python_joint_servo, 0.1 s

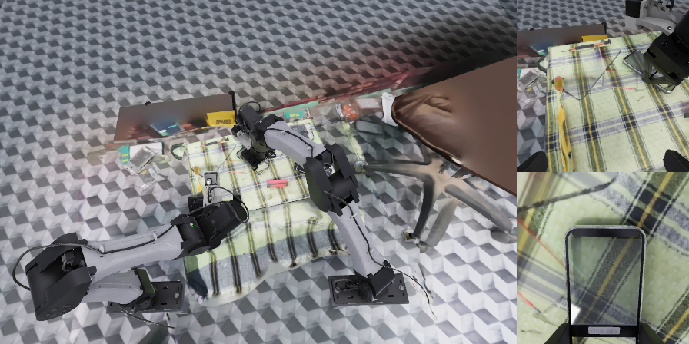R joints 35 139 116 -54 -2 -9, 423 -5 21, 15 16 -98, 69 -73 -1, 52. L joints -62 77 39 -17 -47 -46, 255 103 131, 84 0 -55, 0 -100 0, 91. Camera -103 -17 950, 46 0 -89, -3 -100 -2
right.servo_j([0.610, 2.429, 2.019, -0.936, -0.035, -0.150])
right.gripper.move(0.052)
left.servo_j([-1.081, 1.344, 0.687, -0.289, -0.813, -0.812])
left.gripper.move(0.091)

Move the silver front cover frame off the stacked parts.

right.servo_j([0.606, 2.433, 2.031, -0.901, -0.024, -0.124])
right.gripper.move(0.037)
